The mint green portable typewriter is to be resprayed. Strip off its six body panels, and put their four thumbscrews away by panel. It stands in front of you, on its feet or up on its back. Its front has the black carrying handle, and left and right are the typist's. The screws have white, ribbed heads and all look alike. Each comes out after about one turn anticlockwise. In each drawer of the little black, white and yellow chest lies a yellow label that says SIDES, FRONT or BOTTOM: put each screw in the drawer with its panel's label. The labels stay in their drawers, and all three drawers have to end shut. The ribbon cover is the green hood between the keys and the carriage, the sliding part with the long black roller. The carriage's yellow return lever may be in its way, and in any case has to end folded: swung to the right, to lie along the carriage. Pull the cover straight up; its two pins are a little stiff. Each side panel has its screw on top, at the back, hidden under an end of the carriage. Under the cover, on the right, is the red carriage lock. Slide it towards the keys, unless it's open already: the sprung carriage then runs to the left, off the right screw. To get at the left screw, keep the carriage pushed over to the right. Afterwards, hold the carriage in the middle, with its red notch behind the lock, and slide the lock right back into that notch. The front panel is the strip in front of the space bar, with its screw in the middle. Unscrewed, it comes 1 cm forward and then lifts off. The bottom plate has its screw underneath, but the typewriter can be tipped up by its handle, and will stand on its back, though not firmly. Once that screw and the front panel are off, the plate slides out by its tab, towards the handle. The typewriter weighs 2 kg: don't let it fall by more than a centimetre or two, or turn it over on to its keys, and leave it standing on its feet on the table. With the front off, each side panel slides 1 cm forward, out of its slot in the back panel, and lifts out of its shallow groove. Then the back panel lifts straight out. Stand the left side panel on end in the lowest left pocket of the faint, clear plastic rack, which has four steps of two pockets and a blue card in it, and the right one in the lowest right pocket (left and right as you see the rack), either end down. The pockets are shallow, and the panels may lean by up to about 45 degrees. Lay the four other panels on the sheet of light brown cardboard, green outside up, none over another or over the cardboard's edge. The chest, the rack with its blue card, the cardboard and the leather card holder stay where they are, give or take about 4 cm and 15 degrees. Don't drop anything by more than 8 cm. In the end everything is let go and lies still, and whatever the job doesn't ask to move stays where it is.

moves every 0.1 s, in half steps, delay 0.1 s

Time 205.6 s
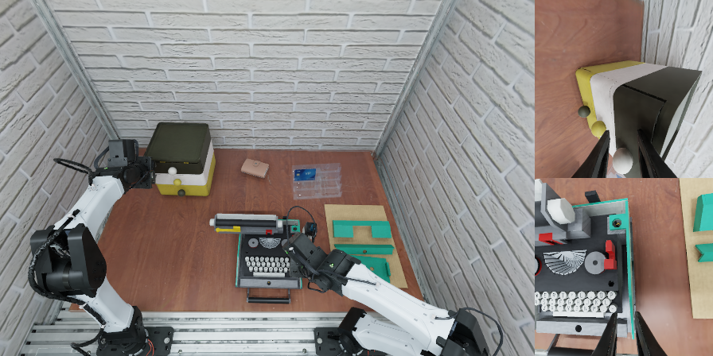C552 R527704326490587548599513496018 L402684400503571571502429571032

R499502496 L505506518
L505506518
L504506512
L503504508
L503502505
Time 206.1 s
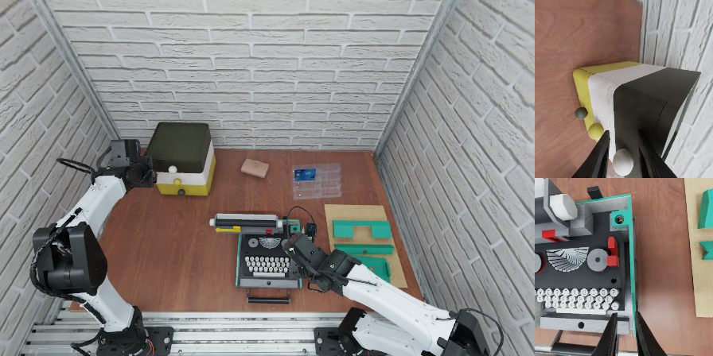C552 R526704326489587547599515496018 L402685401503570572501428570032

L502500503
hold
hold
hold
R506518508495498493500 L502484474
R509534516492496488500 L501472453
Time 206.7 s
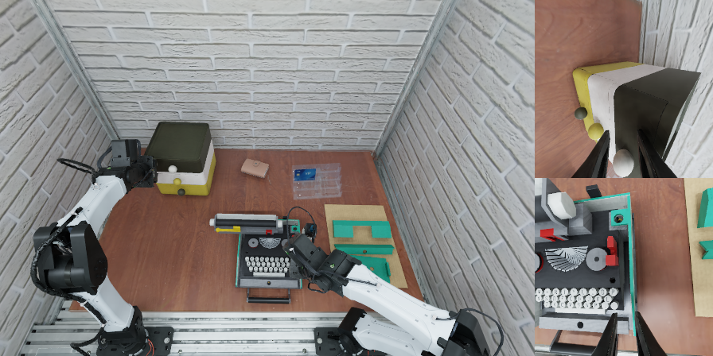C552 R526704325489588547599514496018 L402685402502570572501428570032

R508540519489494488500 L501466441
R501530519492494491500 L499452440
R493520515494494495500 L499454450
R490508514496496498500 L498470455490500500500
R492506513 L497476461487500499500
